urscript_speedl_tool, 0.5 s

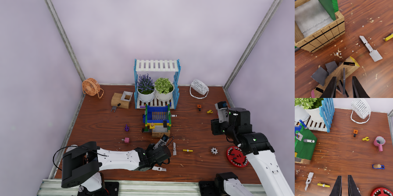R 330 642 375, -9 68 72, 99 -1 13, 11. L 65 818 297, 34 74 57, 82 6 -57, 26. Camera 882, 0 77 63, 100 0 0

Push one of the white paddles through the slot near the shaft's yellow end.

speedl(in_tool([0.000, 0.000, 0.000, 0.00, 0.00, 0.00]), a=5) # right
rq_move(226) # right
speedl(in_tool([0.000, 0.001, -0.001, -0.01, 0.00, 0.00]), a=5) # left
rq_move(255) # left
